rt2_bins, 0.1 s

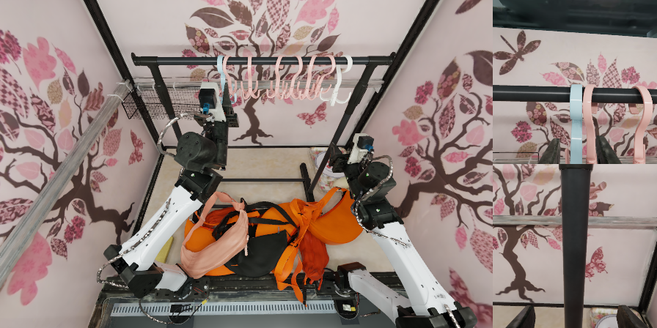R 348 -271 424, 100 2 5, 2 -100 1, 61. L 346 121 638, 86 -6 51, -9 -100 3, 31. Camera -116 62 906, 63 -1 -78, -2 -100 0

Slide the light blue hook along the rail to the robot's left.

0 138 127 129 129 128 129 120 136 129 132 127 127 128 173
